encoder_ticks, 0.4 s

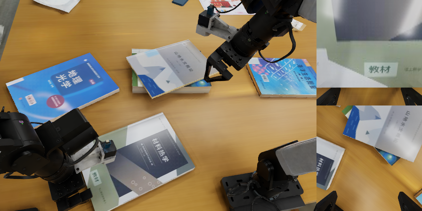R joints 11 75 68 -67 -10 -28, 259 -232 190, 25 22 -94, 65 -76 -1, 95. L joints -62 71 27 -35 3 10, 85 132 18, 5 -19 -98, -96 -29 1, 95. Camera -112 28 567, 58 -18 -80, -18 -98 9
2168,2897,2819,1290,1940,1726,95,1342,2856,2350,1651,2079,2167,95

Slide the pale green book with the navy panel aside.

2168,2897,2819,1291,1940,1726,95,1326,2969,2444,1724,2081,2171,95
